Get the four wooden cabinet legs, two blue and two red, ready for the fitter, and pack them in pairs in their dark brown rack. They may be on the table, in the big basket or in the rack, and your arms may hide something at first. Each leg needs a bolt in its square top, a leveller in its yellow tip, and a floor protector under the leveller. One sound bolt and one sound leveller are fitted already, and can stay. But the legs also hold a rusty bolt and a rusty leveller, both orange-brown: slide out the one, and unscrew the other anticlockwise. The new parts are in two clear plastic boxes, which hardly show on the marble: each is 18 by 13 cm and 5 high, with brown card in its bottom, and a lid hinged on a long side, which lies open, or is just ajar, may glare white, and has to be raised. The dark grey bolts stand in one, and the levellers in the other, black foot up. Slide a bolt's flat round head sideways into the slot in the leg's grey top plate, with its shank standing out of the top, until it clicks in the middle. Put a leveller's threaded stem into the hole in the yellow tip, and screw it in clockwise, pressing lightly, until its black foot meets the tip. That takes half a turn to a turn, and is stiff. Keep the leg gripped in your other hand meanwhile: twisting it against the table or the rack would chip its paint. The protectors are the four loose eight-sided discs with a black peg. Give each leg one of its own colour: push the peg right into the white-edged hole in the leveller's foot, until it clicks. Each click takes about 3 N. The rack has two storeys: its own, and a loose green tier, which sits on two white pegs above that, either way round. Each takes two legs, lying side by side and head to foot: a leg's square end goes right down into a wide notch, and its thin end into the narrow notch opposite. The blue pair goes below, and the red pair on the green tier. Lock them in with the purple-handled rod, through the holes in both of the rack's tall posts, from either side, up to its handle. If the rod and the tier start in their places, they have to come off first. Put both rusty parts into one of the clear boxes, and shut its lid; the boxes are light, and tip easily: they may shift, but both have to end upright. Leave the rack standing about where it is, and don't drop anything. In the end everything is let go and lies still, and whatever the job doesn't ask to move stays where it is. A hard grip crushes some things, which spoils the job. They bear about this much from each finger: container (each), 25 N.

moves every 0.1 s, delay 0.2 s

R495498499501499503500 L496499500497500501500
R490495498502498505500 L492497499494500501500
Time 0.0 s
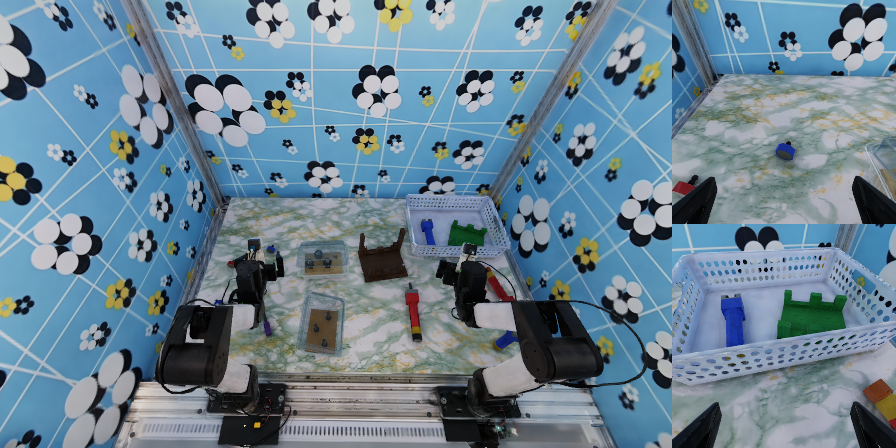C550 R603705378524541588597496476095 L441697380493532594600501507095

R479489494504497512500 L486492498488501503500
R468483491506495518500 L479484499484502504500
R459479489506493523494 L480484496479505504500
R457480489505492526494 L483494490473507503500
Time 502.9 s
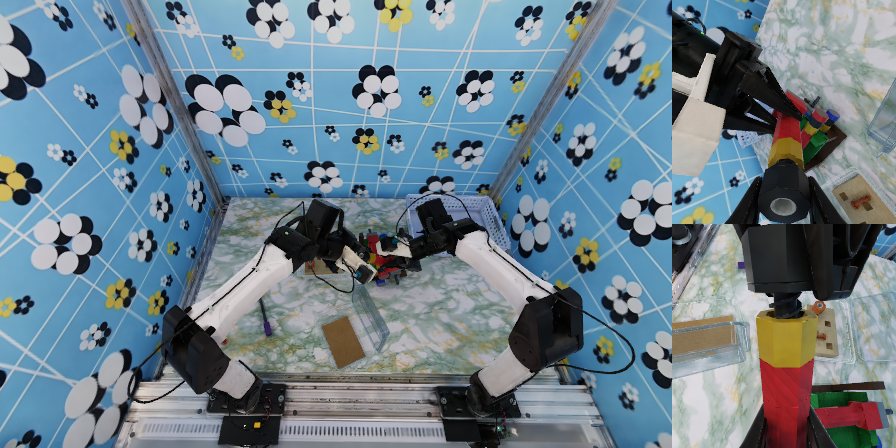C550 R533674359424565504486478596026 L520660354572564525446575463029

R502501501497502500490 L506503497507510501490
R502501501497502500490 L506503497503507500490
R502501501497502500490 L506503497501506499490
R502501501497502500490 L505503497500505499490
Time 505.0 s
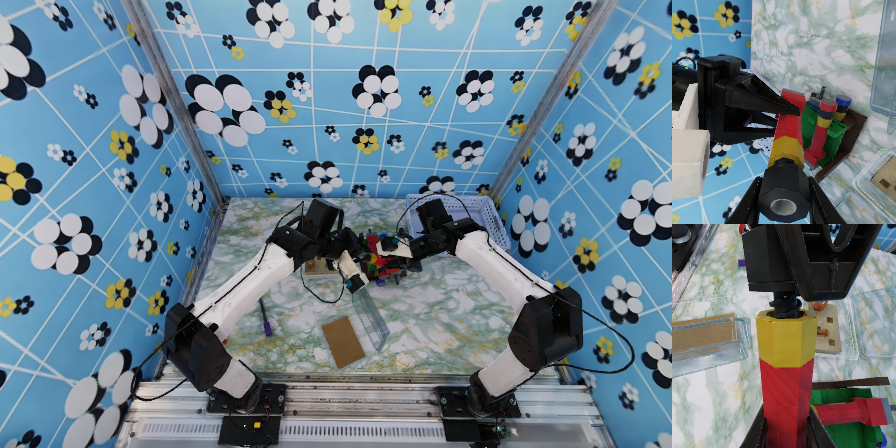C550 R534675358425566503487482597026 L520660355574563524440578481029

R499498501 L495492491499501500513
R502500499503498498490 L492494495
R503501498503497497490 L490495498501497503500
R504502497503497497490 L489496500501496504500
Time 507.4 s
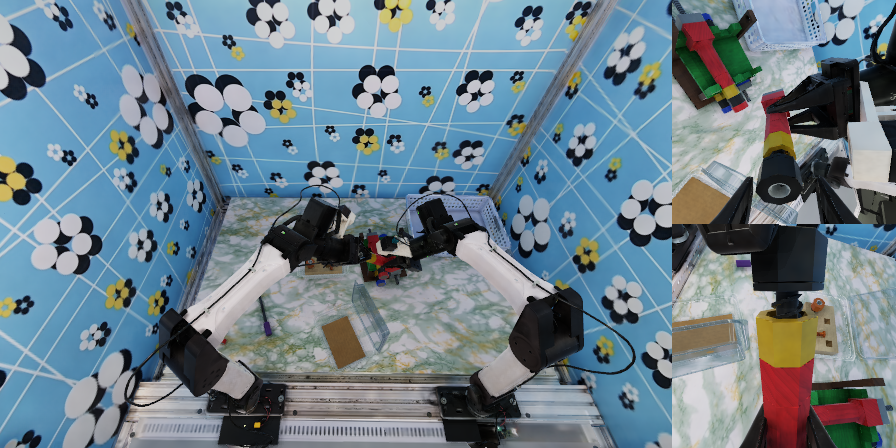C550 R533675359425566504488480597026 L519658352575563521566426487042

L502501504438449481500
L502501504438449481500
L502501504455462486500
L503502503472476491500
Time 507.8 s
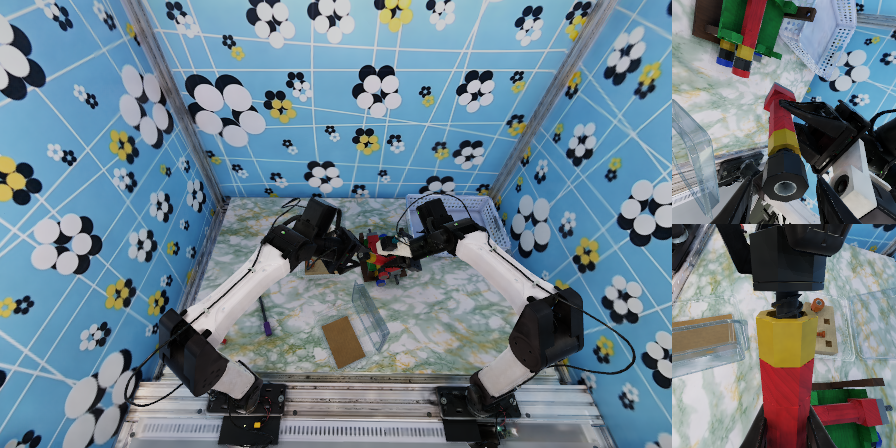C550 R533675359425566504488480597026 L519658352575563521541431559042

L502502504485487495500
L502502504492493497500
L501502504496496498500
L502502504498498499500
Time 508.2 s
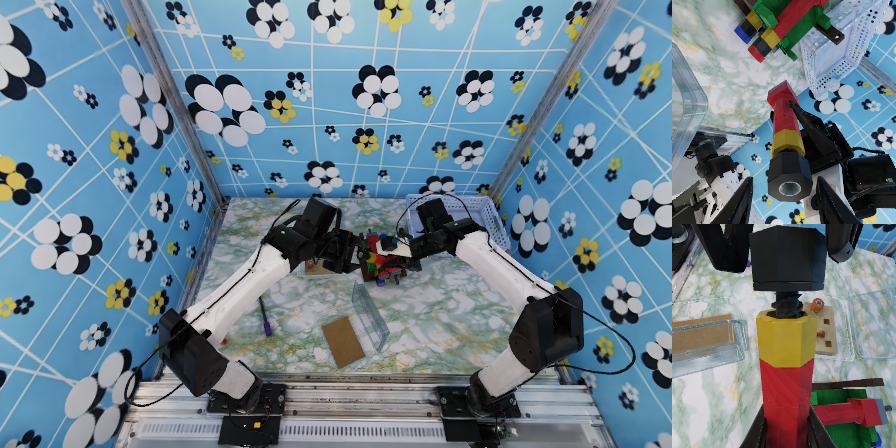C550 R533675359425566504488480597026 L519658352575563522524444580042

L502502504499499499460
L502502503500500499460
L502503502500500500472
L502504501500501500472
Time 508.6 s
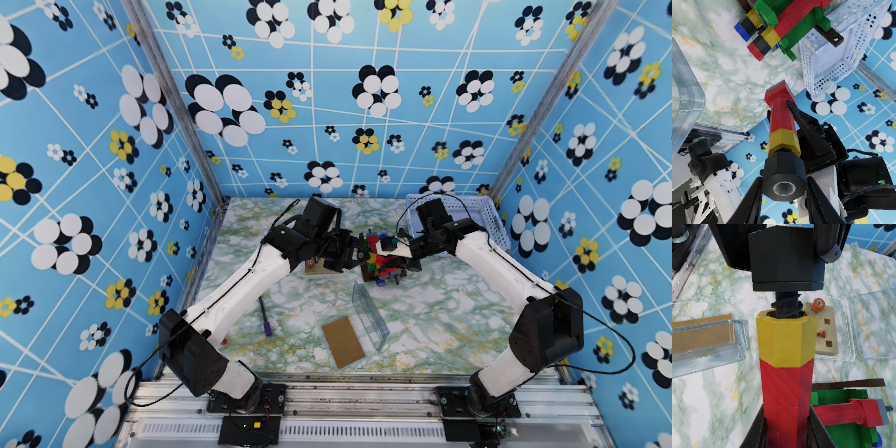C550 R533675359425566504487480597026 L519657352575562522521445581028

L502503501500501500472
L501503502
L502503501
L503504501
L503504501
L505506502
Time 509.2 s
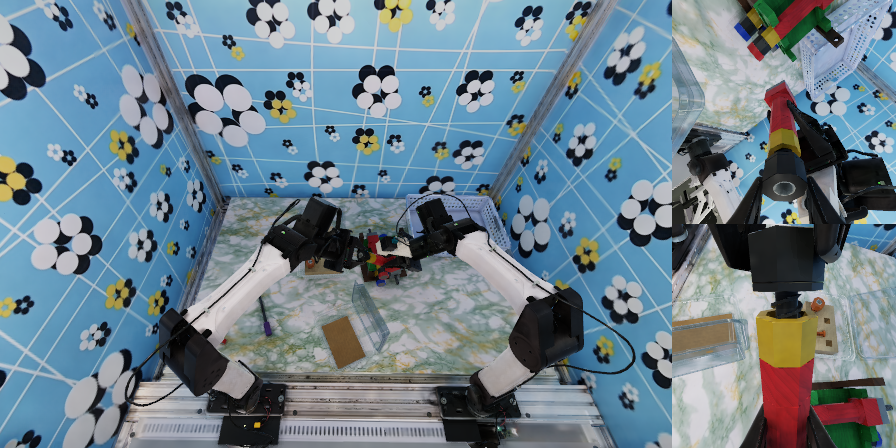C550 R534675359425566504488480597026 L519657353575562522521445581028

L506507502
R498499499 L506507503
R498499498 L506508503
R497498497 L505507502517514506490
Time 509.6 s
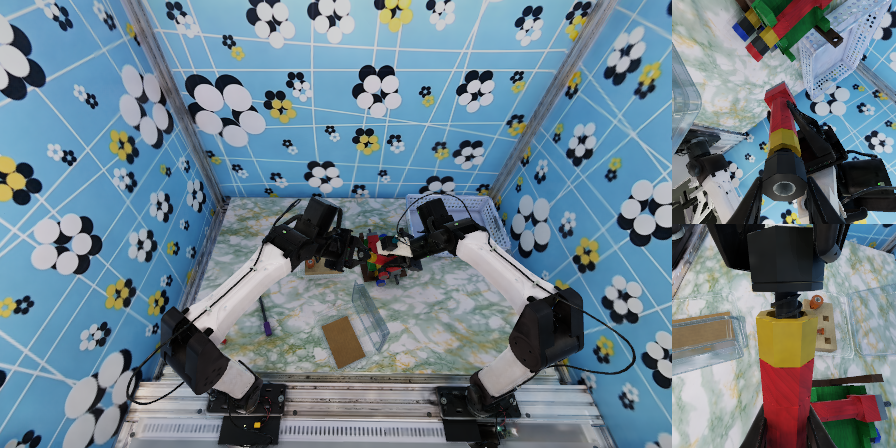C550 R534675360426567505489480597026 L520658353575562523521445581028

R496498497499498502490 L505507501534527511490
R496498497499498502490 L504507501549539515490
R496498496499497502490 L504506501557546518490
R496496495499498503490 L505504501562549519490
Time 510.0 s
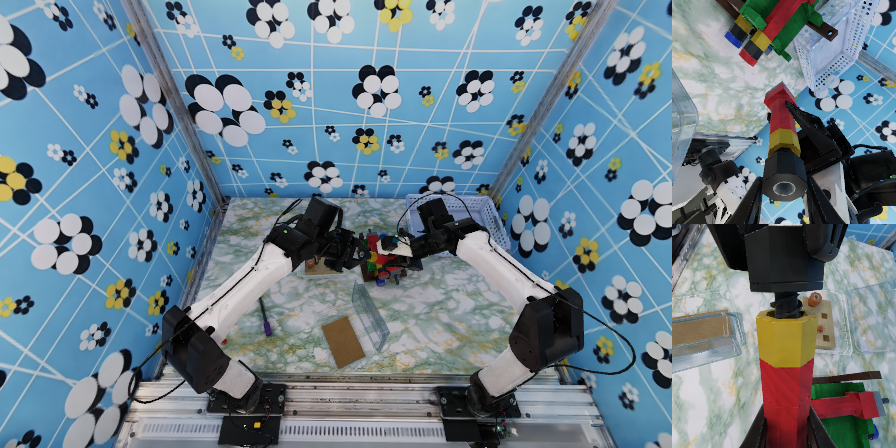C550 R534676360427568506489480597026 L520659353575562522537432564028

R496495495499498503490 L505502502564551519490
R496495495499498503490 L505501502566552519490
R496495495498498503490 L506500503567553518490
R496495495499498503490 L506499503567554518490
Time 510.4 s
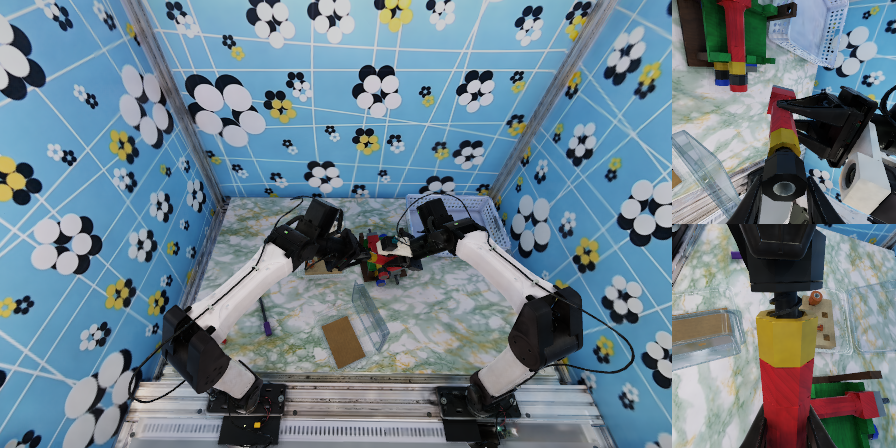C550 R535676360427568506489479597026 L520660353574564521566424499028

R496495495498498503490 L507498502568555518490
R496495496499498503490 L508497502568555517490
R496495496499498503490 L508496502567555517490
R496495497 L509496501567555517490
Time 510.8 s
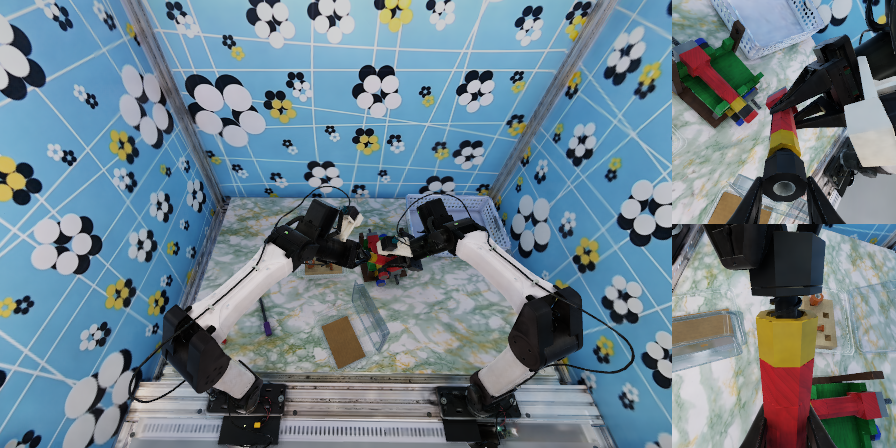C550 R535676360426568505489480597026 L519661353573565521558458430028

R496495498 L509495501566555516490
R496495499 L509495500566555516490
R496496500 L509495500566556516490
R496496501 L509495499565556516490
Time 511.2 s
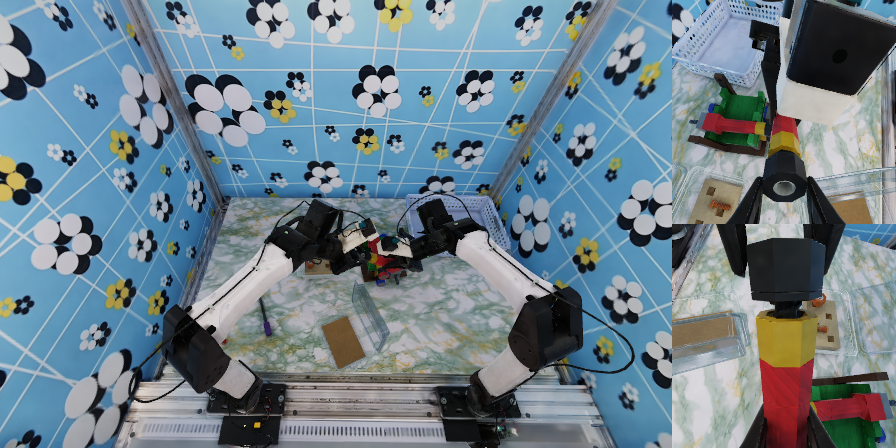C550 R534676359426567504488482598026 L519661353572566522515516402028

R496496501 L509496499565556517490
R497496501 L509496498564555517490
R497496502 L508497498564555517490
R497496502 L508497498547541512490
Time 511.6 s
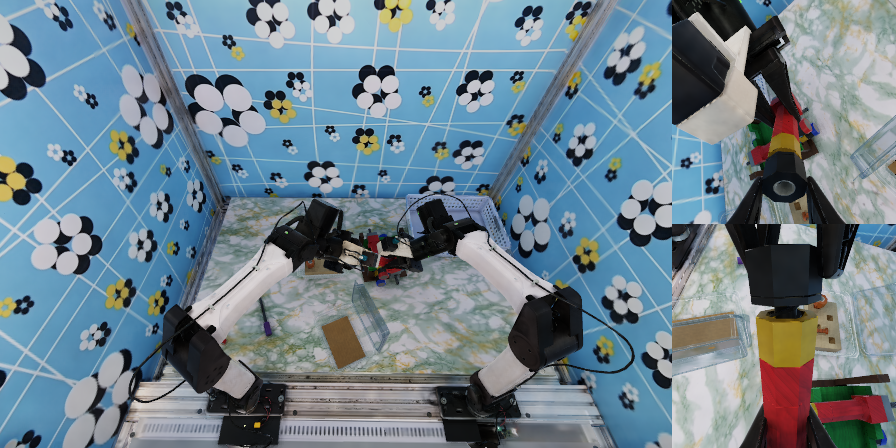C550 R534676359426567503487481597026 L519661354572565523463564433028

R498496502 L508498497531528507490
R498496502 L507498497517516503490
R499496502 L507498497510510500490
R499496502 L507498497506507499490
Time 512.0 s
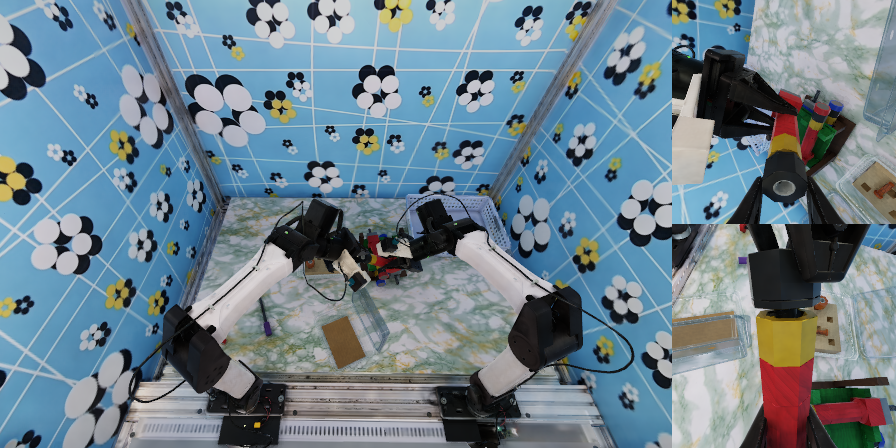C550 R534676358426567503486480597026 L519660354572565524441576473028

R499497502 L507498497504506499490
R499497502 L507498497503505499490
R499497502 L507498497503505498490
R499497502 L506498497502504498490
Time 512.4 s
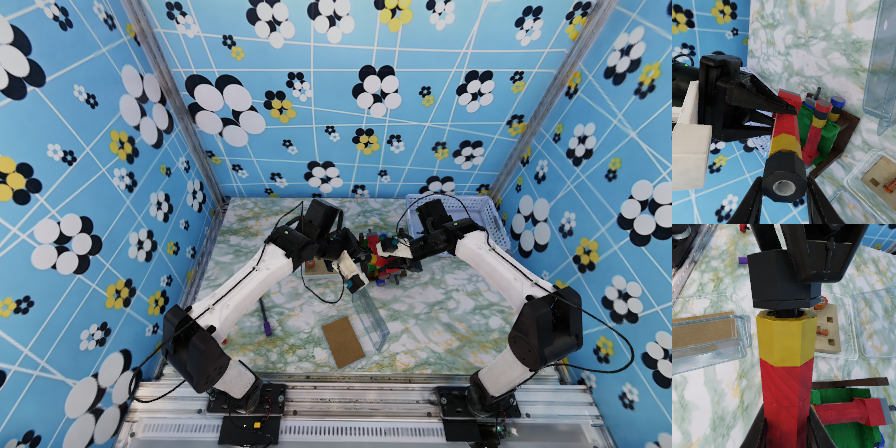C550 R534676358426567503486480597026 L519660354572565524439576477028

R499497502 L505498497502504498490
R499497501 L504498496502504498490
R499497501 L503498496502504498490
R499498500 L504498495501504498516
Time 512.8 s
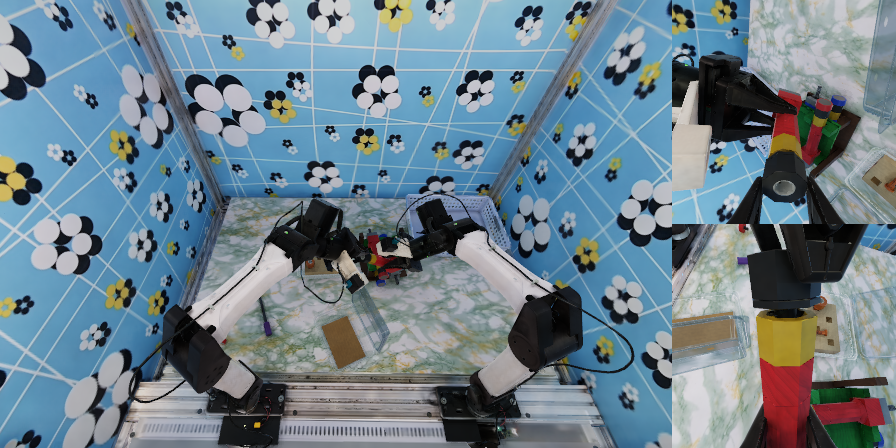C550 R534676359425567503487480597026 L519660354572565525439576478028

R499498500 L504498494501504498516
L504499494501504498514
R508510503504501493490 L502502492499503500500
R514518504504502489490 L500505492498503501500
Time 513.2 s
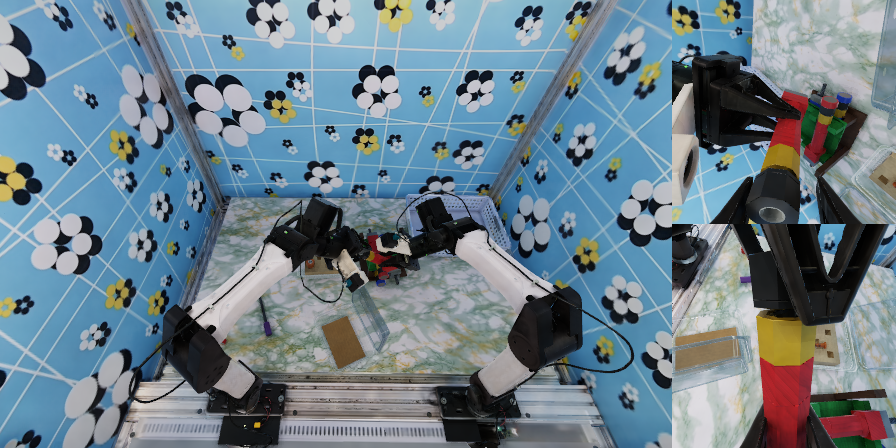C550 R530670358419558500488483598026 L520658355574562526441579482043

R514519504504502489490 L499505492497502502500
R514519504504502489490 L498504493497501502500
R513518504503503489490 L497503495
R511516503502503490490 L498502497481486496500
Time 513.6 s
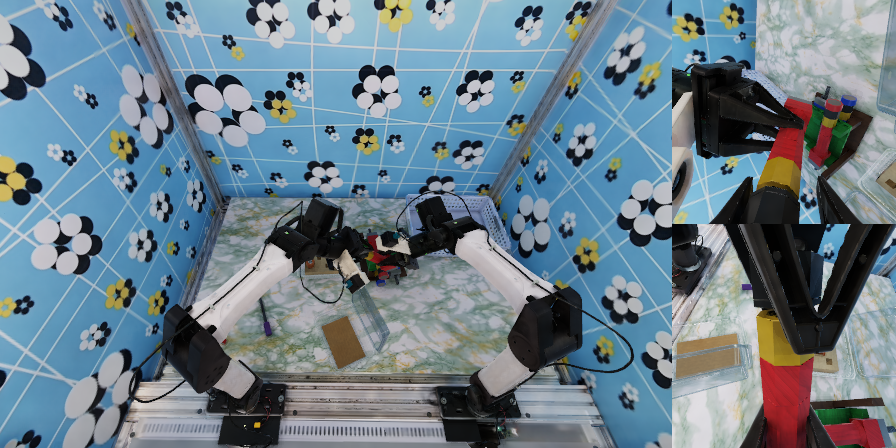C550 R530671358419559500486481597026 L521659354575562524440578482043

R509513503501503492490 L499499499466472490500
R507508503501502494490 L500498500452460485500
R505505502501502496490 L500497501445454482500
R502502502 L500497501442451481500
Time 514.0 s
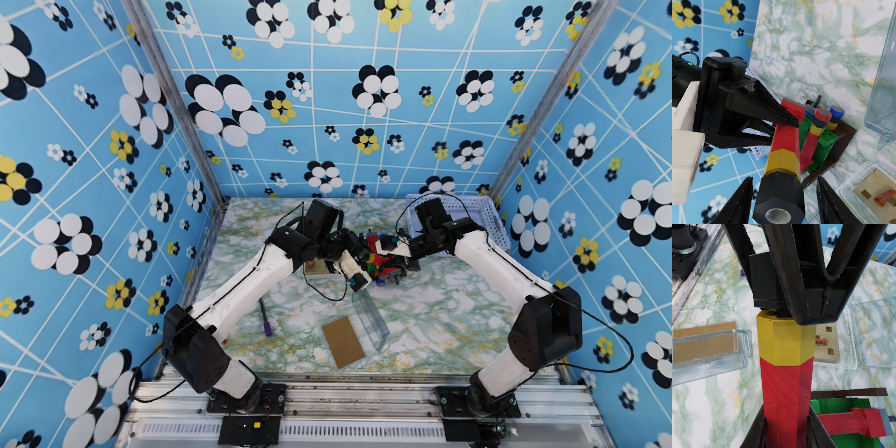C550 R532674358424564502486481597026 L520661353574564522450573454043

L500496502440449481500
L500494502439448480500
R499498500 L501493502439448480500
R499498500 L501492503440448480500
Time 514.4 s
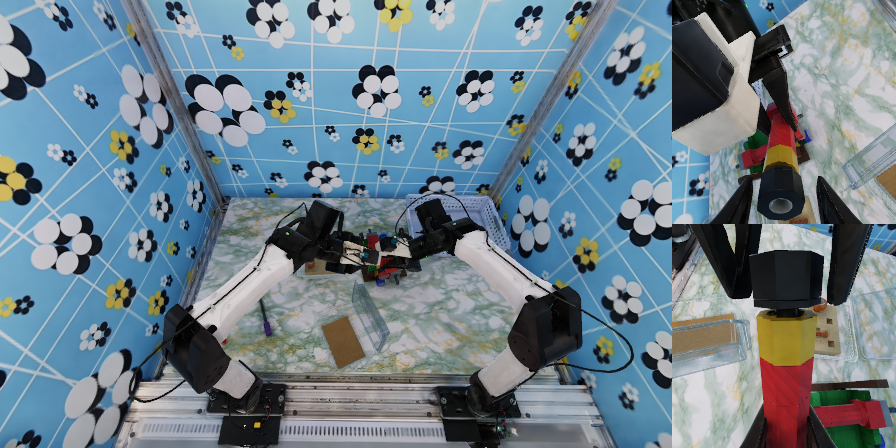C550 R533675359425567503487481597026 L520661352573565520493537407043

R499498500 L501492503440448480500
R499498500 L502491503440448480500
R499498500 L502491504440447479500
R499498500 L502491504440447479500
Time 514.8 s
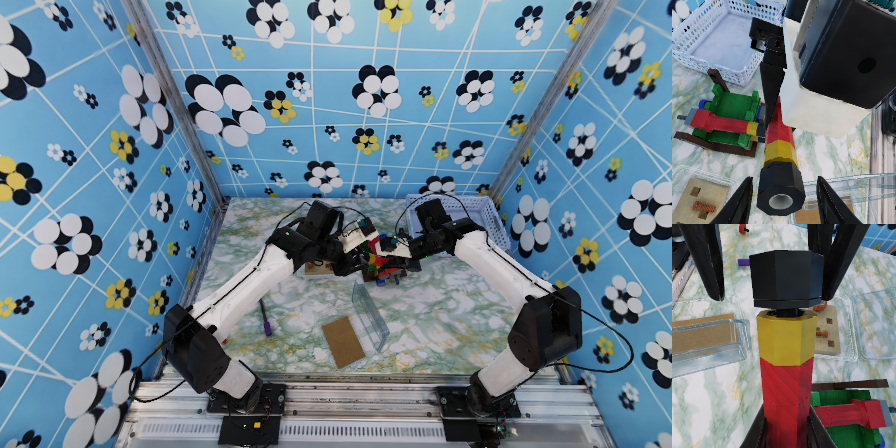C550 R533675359425567503487481597026 L520662352573565519543478412043

R499498500 L502490505441447480500
R500498500 L502490505441448480500
R500498500 L502490505441448480500
R500498499 L502490506441448480500
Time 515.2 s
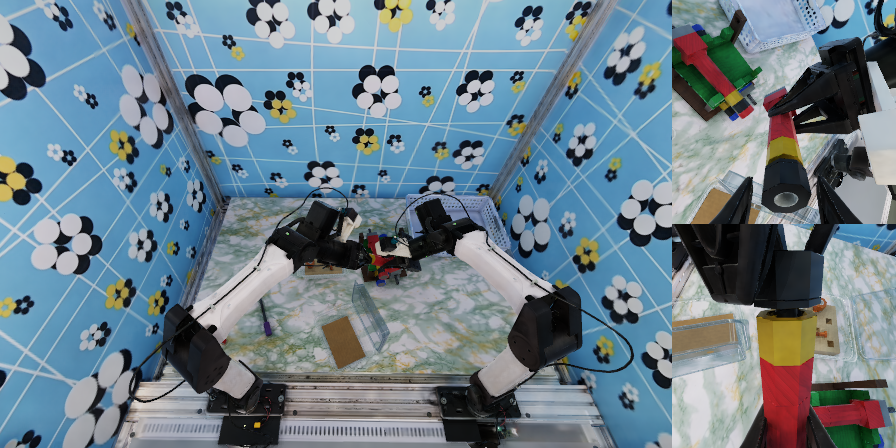C550 R533675359425566503487480597026 L520662352574565519567432470043

R499498499 L502490506441447480500
R499498499 L501490507441447481500
L501491507441447481500
L501491508458460486500
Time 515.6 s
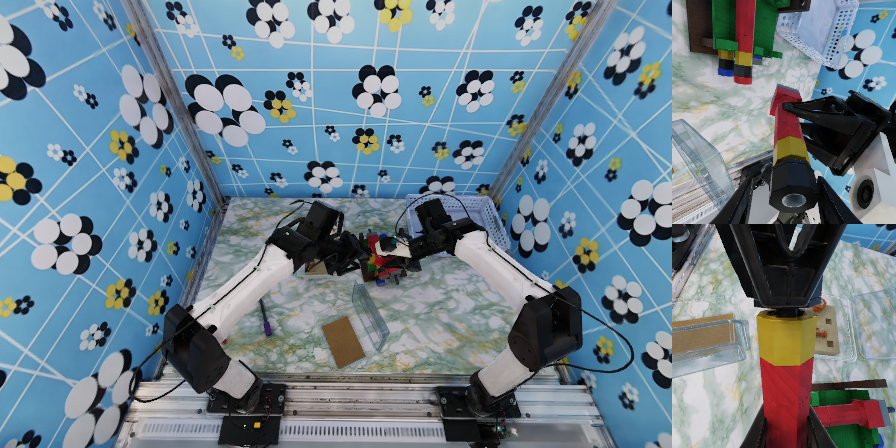C550 R533675359425566503487481597026 L520662352575564518552427544043

L500492508475474491500
L499493508489485496500
L499493508496491498500
L499494508499494499500
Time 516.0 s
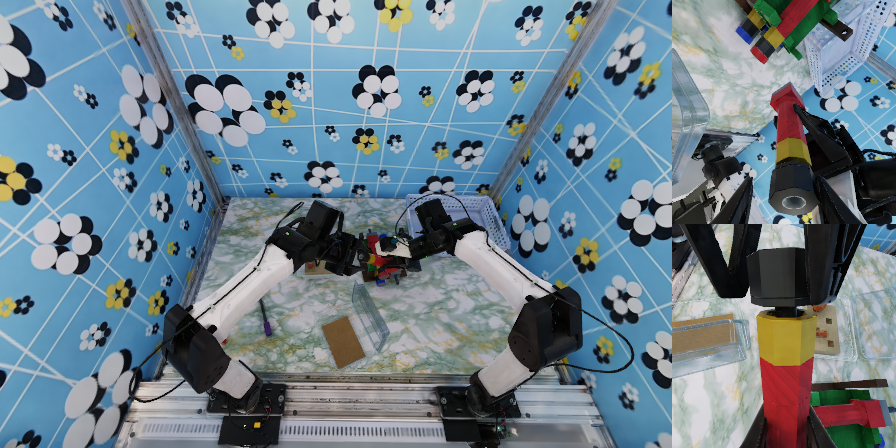C550 R533675359425566503487481597026 L520661352576563519526445579043

L499494507501495499500
L499494507502496500460
L499494506503497500460
L499497503501499500471
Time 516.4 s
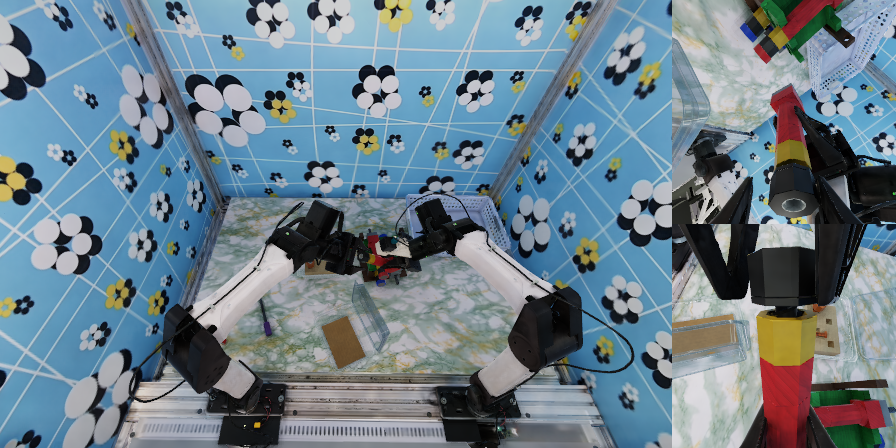C550 R533675358425566503487481597026 L520660353575562521522446581030

L499497502501500500471
L499497502501500500471
L500498501
hold
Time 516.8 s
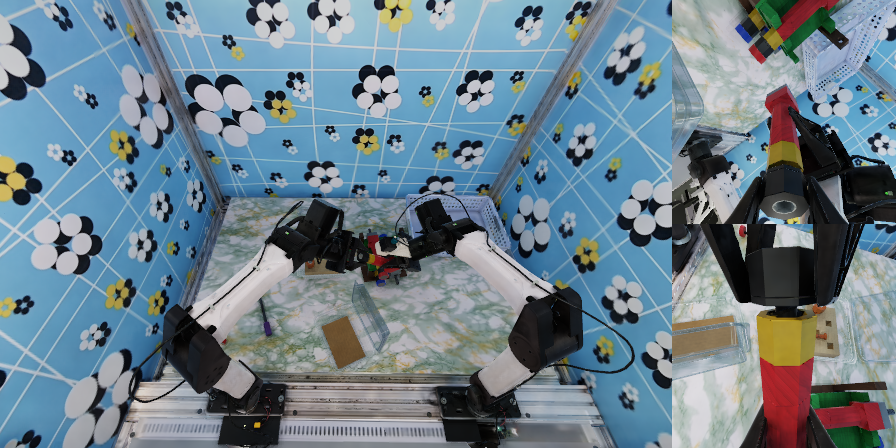C550 R532674358424565503487480597026 L520660353575562522521446581030

R501501500 L501500501
R502501500 L502500502
R501501500 L503501502
L504501502
L503501502516512504490
L503501503531524508490
L503501503543535512490
L503501503550540514490
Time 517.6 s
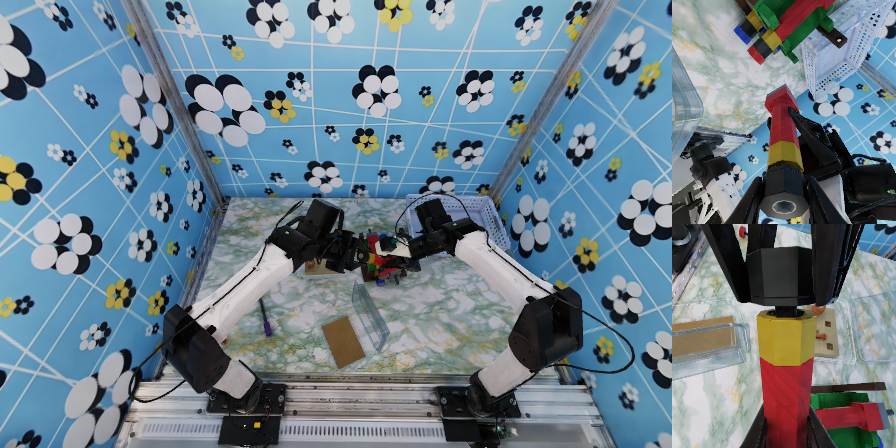C550 R532675358425566503487480597026 L520660353575563522529440575030

L503500503554543515490
L503499503556545515490
L502498503557546515490
L503498503558547515490
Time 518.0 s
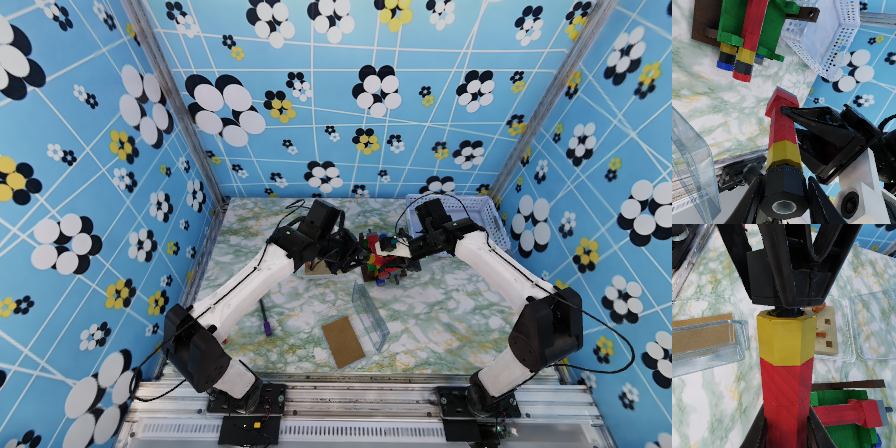C550 R533675359426567504487479597026 L520661353574564521558423527030

L503497503559547515490
L504496503559548515490
L504495503545536510490
L504494503530524505490
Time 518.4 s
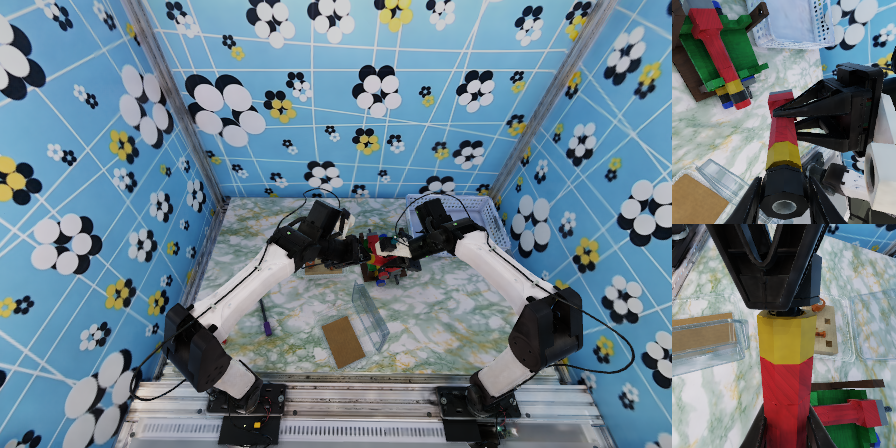C550 R533675359426567504487479597026 L520661353573565521568436463030

L504494503518514501490
L505494502511509499490
L505494501508507498490
L505494501507505497490
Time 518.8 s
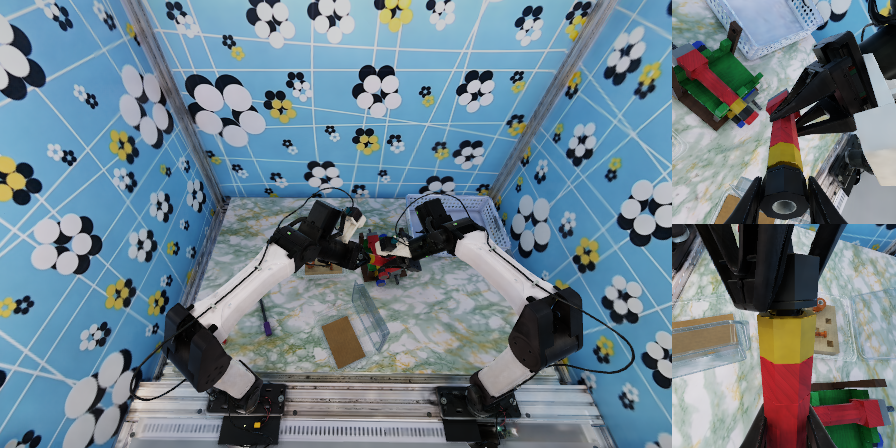C550 R533675358426567504487481597026 L520662353572566521563450440030

L505494501505504497490
L505494501503503497490
L505494501502502496490
L505495501502501496490
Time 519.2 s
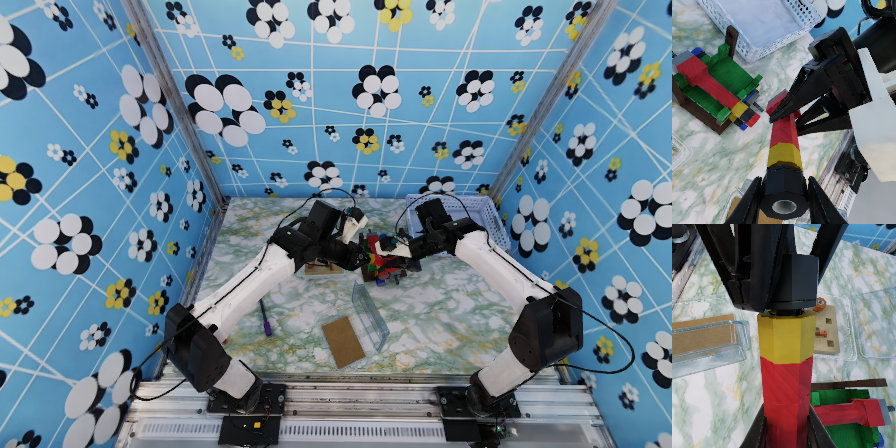C550 R533675358425567503488481597026 L520661353572566521561453436030

L505495500501501496490
L504495500501501497490
L502496499
L502496498
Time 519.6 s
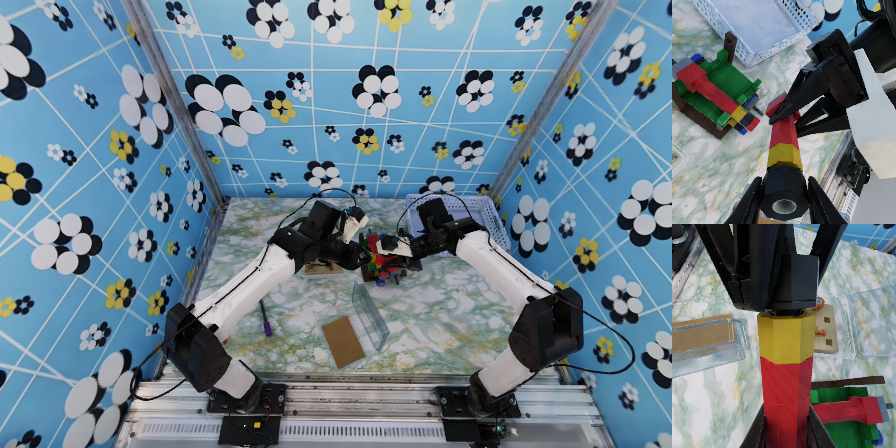C550 R534675359425566504488481597026 L521661354574564522560454435030

L502496498
L501496499
L501496500
L501497499
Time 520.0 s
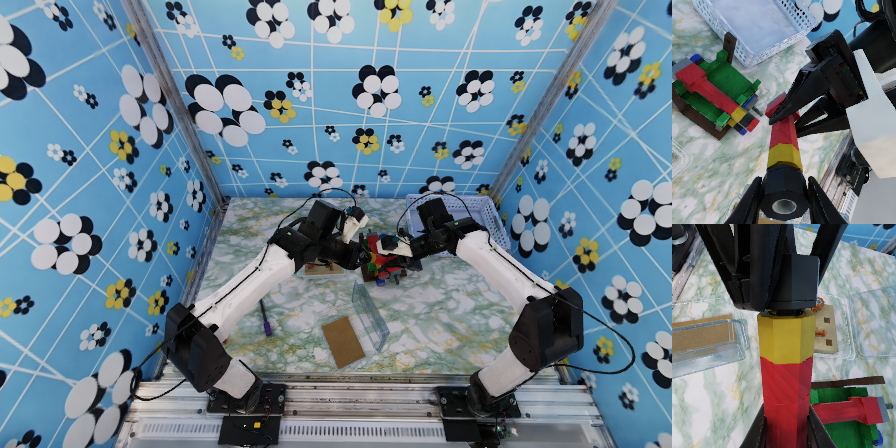C550 R534674359425566504488481597026 L521661354574564522560453435030

L501497499
L501497499
L501497499
L501497499
L501497499
L501497499
L501497499506506501490
L501497499513511503490
L501497499519516505490
L501497499522519506490
L501498499524520507490
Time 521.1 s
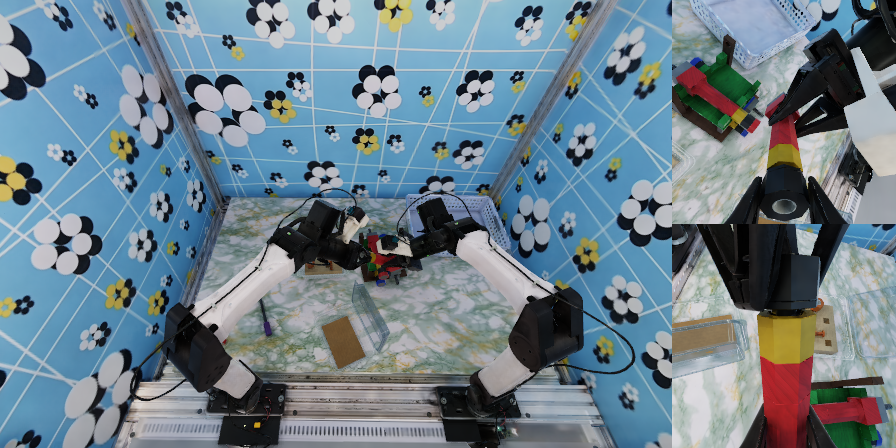C550 R533674359425566504488480597026 L521661354574564522557459429030

L501498499525521507490
R500502499 L502498498525521507490
R501502499 L502498498525521507490
R501502499 L502498498526521507490
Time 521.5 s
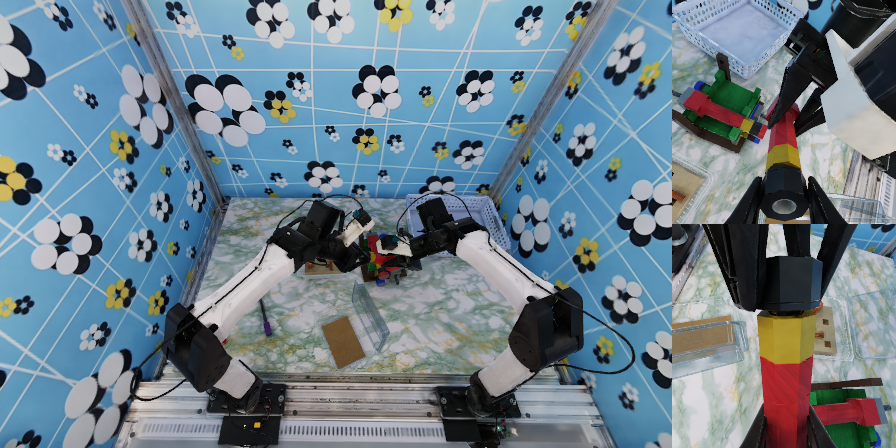C550 R533674359424565504488480597026 L521661354574564522545478413030

R501502499 L502498498526521507490
R501502500 L502498498526522507490
R501502500 L502498499526522507490
R502502500 L502498499526521507490
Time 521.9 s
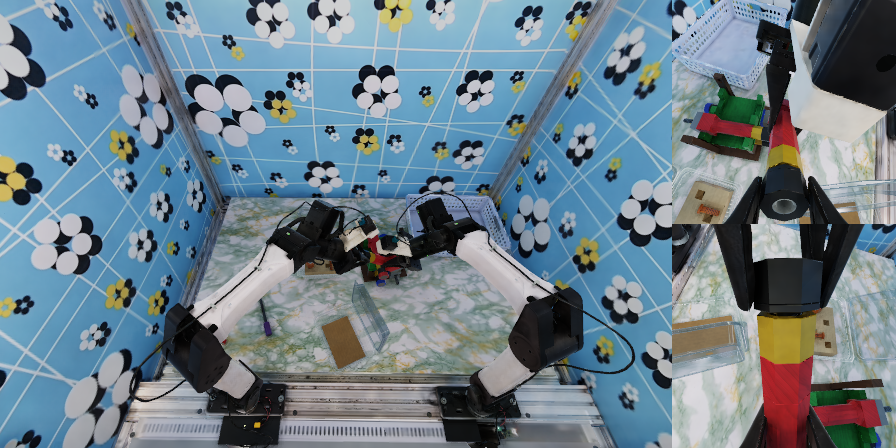C550 R533674359424565504488480597026 L520661354574564522528500404030

R502502501 L502498499525521507490
R502502500 L502498499525521507490
R502502501 L502498499525521507490
R502503501 L502498498525521507490
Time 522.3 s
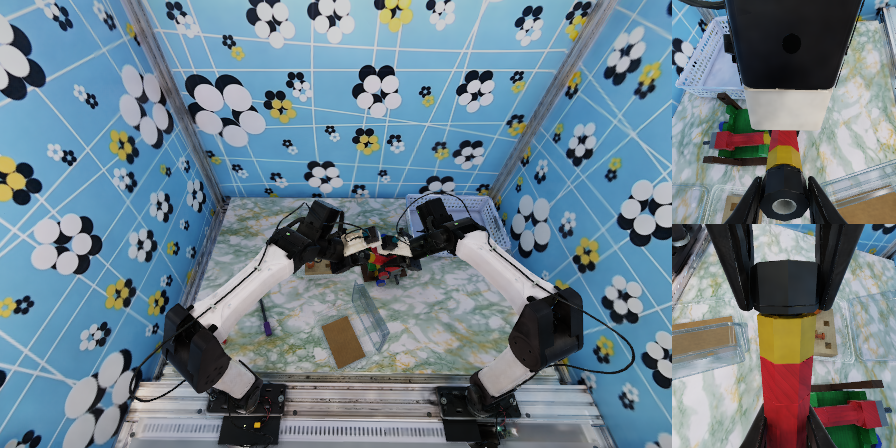C550 R533674359424565504487480597026 L520661354574564522509523403030

R502502501 L502498498525521507490
R502502501 L502498498525521508490
R502503501 L502498498525521508490
R502502501 L502498498525521507490
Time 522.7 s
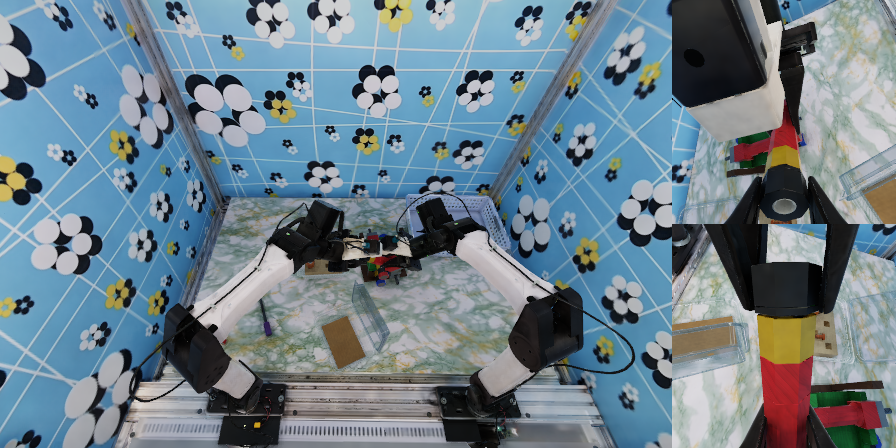C550 R533674359424565503487480597026 L520661354574564523489544411030

R502502501 L502498498525521507490
R502502501 L502498498525521508490
R502502501 L502498499525521508490
R502502501 L502498499526521508490
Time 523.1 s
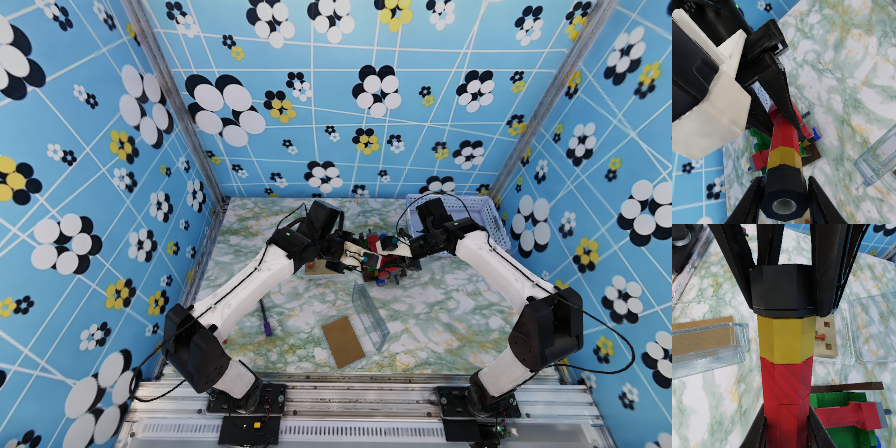C550 R533674359424565503486479597026 L520661354574564523471560426030

R502502501 L502498499526522508490
R502502501498502500490 L502497499527522508490
R502502501497502500490 L500500500500500500490
R503502500496503500490 L500500500500500500490
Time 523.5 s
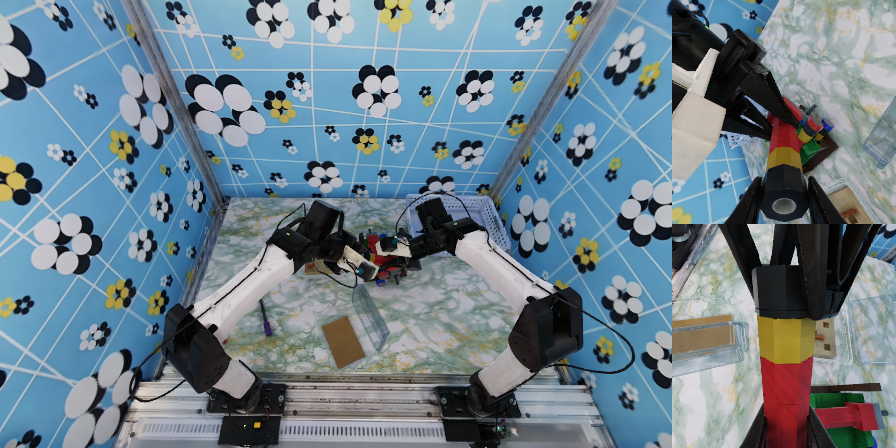C550 R533674359424565504485477596026 L520661354573564523456571445030

R503502500496503500490
R502501501497502500490
R501501500497502500490
R500501500497502500490 L500499501500499500517
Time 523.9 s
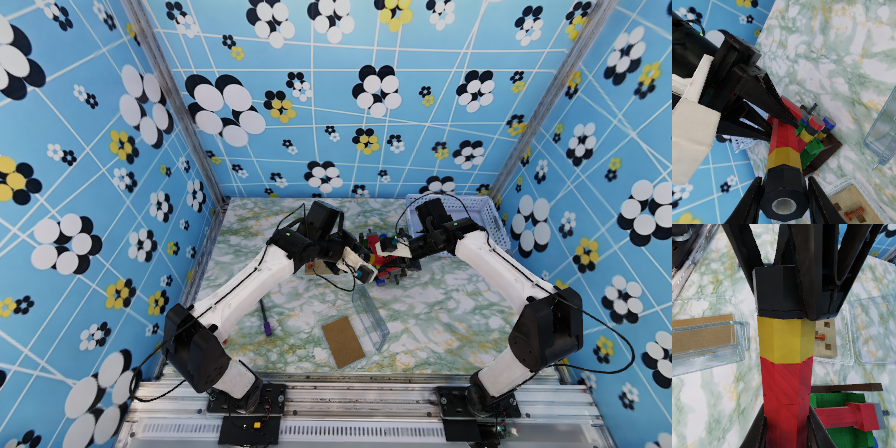C550 R533674359425566503485478596026 L520662354574564522455571445030

L500499501500499500517
L500499501500500500515
R500499502504498500490 L496506498498499503500
R500499503507497500490 L495507498497498504500
R500499503507496500490 L495508498497498504500
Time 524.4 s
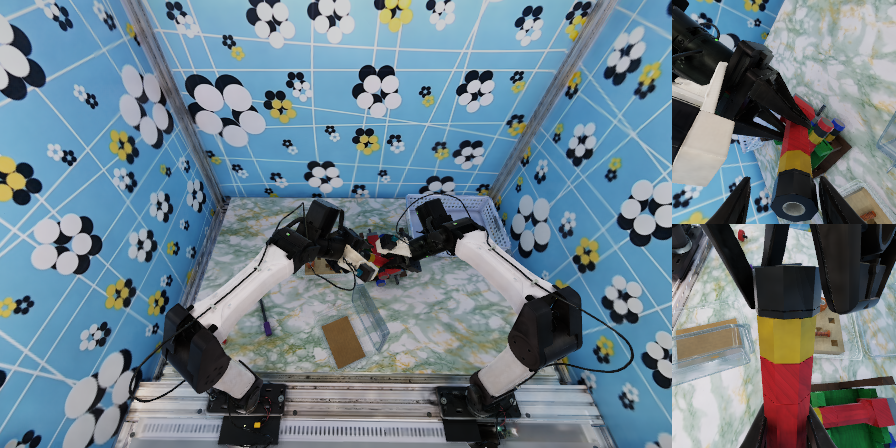C550 R533675358424566502490486599026 L522659354576561523457574448046

R500499503507497500490 L491504496497498504500
R501499502506497499490 L486500495497498504500
R500499501504498499490 L475491492497498504500
R500498501503499500490 L467484490498498504500
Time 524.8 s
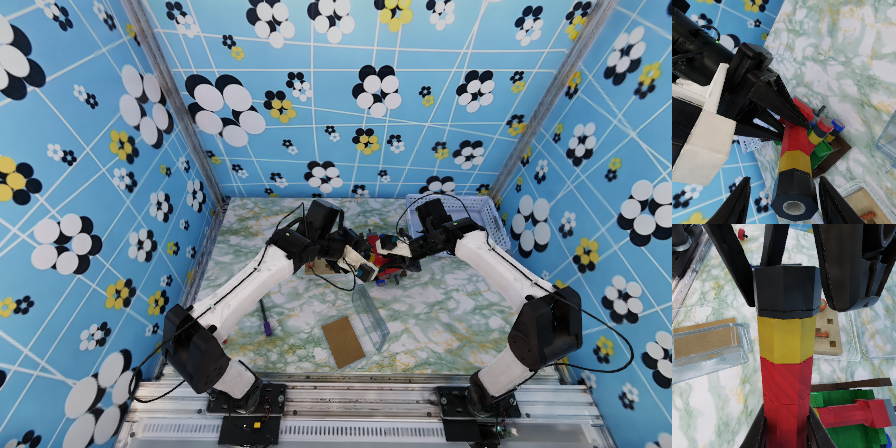C550 R533675358425566503489483598026 L521659353576561523457573447046

R500498501 L460482486496497505500
R500497500 L457486481493495507500
R500496500 L466501482490496508500
R500496500 L465512479485493510500
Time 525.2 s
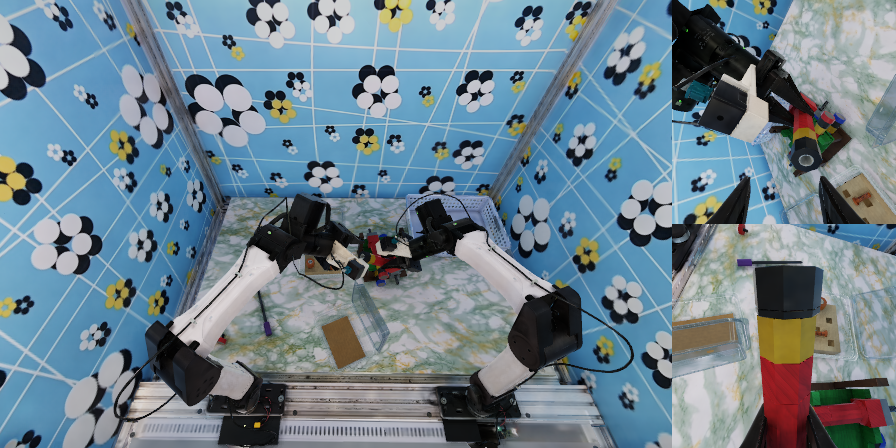C550 R533676359425566503487481597026 L513647351577558527460576449046

R499496500 L461518477482489511500
R499497500 L461519478482488511500
R499497500 L456519477482485511500
R500497500 L453522478482482511500
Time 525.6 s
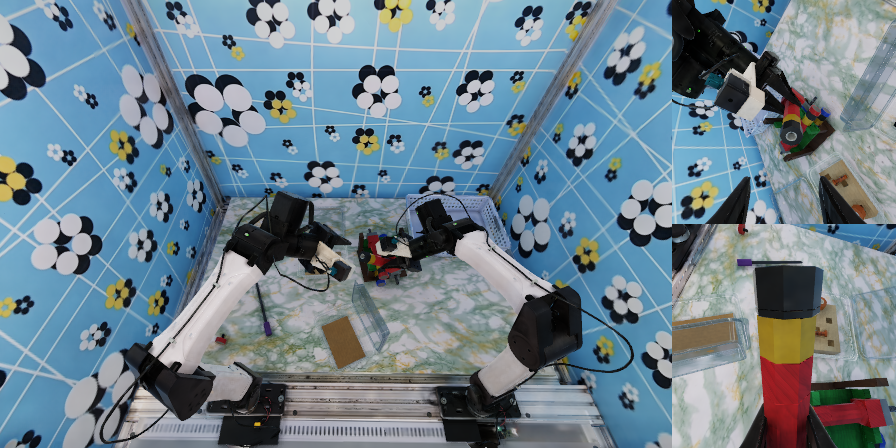C550 R533675359425566503487481597026 L504645344574562526461571441046

R500497499 L457526482482483511500
R500497499 L456533482481481512500
R499497499 L454541483478480512500
R499497499 L459543486479482512500
